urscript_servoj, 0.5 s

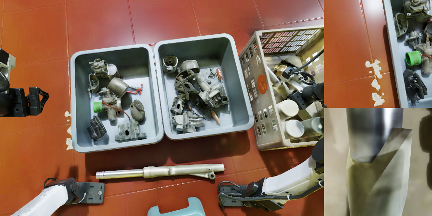R joints -32 117 87 -56 -11 -69, 356 -492 40, 17 12 -98, 61 -79 1, 36. L joints 13 74 95 -83 7 12, 267 352 296, 48 -1 -88, -1 -100 1, 91. Camera 102 -10 784, 27 2 -96, 2 -100 -1
servoj([-0.5530, 2.0381, 1.5099, -0.9692, -0.1890, -1.1988]) # right
rq_move(156) # right
servoj([0.2245, 1.2955, 1.6529, -1.4426, 0.1222, 0.2071]) # left
rq_move(1) # left

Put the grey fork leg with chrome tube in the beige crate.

servoj([-0.5396, 2.1071, 1.4890, -0.9745, -0.2012, -1.2132]) # right
rq_move(99) # right
